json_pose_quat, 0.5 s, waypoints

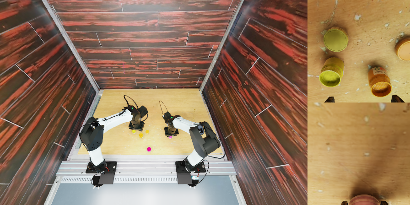R 227 -189 21, 1 0 -100, 11 -99 0, 31. L 251 71 80, 1 0 -100, -21 -98 0, 56. Camera -112 -56 884, 62 0 -79, 0 -100 0
{"right": {"position": [0.227, -0.189, 0.021], "rotation": [0.001, -0.998, -0.056, -0.004], "gripper": 0.031}, "left": {"position": [0.251, 0.071, 0.080], "rotation": [0.000, -0.994, 0.107, -0.005], "gripper": 0.056}}

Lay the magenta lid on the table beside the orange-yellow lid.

{"right": {"position": [0.235, -0.174, 0.069], "rotation": [0.001, -0.998, -0.063, 0.001], "gripper": 0.018}, "left": {"position": [0.177, 0.030, 0.092], "rotation": [-0.007, -0.990, 0.123, -0.065], "gripper": 0.057}}
